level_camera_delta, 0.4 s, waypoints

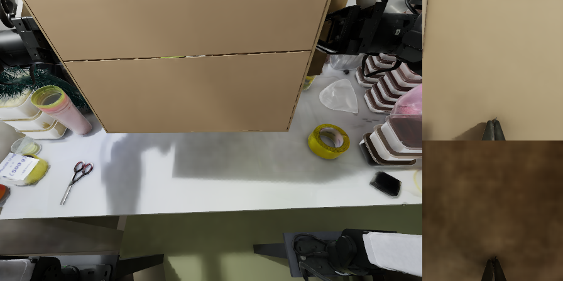R 157 165 322, -98 3 18, 17 53 83, 0. L -235 193 349, 94 6 35, 31 -60 -74, 0. Camera 542, -1 86 52, 100 1 0

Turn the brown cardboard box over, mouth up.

R485507478544490494500 L521490462541512511500
